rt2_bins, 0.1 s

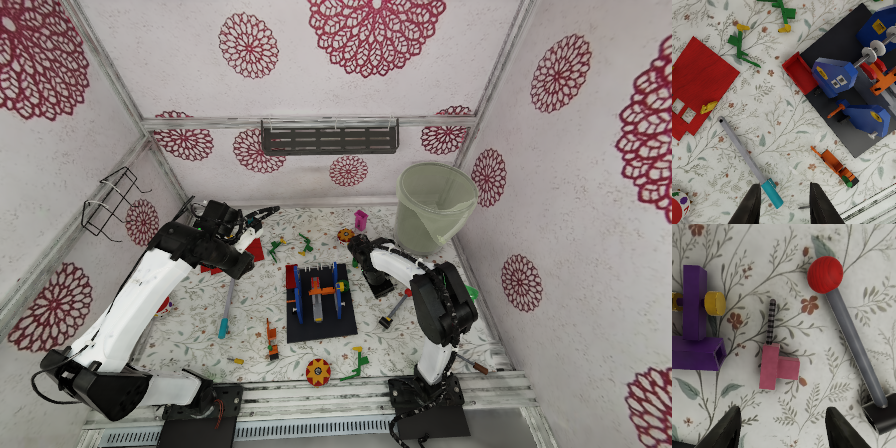R 302 -218 69, 10 -29 -95, -95 -31 0, 57. L 279 180 272, 36 -17 -92, -57 -82 -7, 30. Camera -116 -46 884, 65 -3 -76, -4 -100 0

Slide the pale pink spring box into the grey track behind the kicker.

0 127 128 128 128 129 128 99 127 135 129 127 127 136 175
